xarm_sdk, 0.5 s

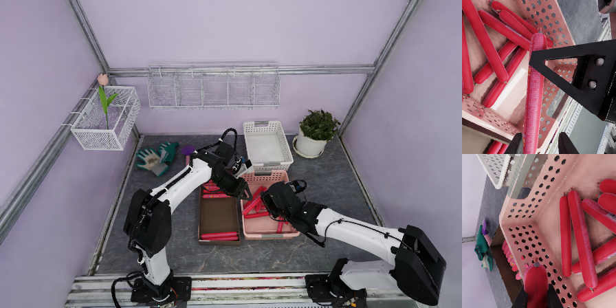R 290 -69 126, 70 32 -64, -48 -46 -75, 16. L 266 1 162, -20 -68 -71, -53 -53 66, 31. Camera -113 67 870, 64 -1 -77, -2 -100 0
right.set_servo_cartesian([290.3, -68.6, 126.1, -130.5, -9.4, -57.2])
right.set_gripper_position(149)
left.set_servo_cartesian([265.7, 0.9, 162.5, 137.0, -14.9, -31.5])
left.set_gripper_position(287)

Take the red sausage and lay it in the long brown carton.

right.set_servo_cartesian([292.3, -66.5, 146.3, -125.2, -7.7, -58.9])
right.set_gripper_position(90)
left.set_servo_cartesian([264.4, -0.9, 171.2, 136.5, -17.0, -30.8])
left.set_gripper_position(288)
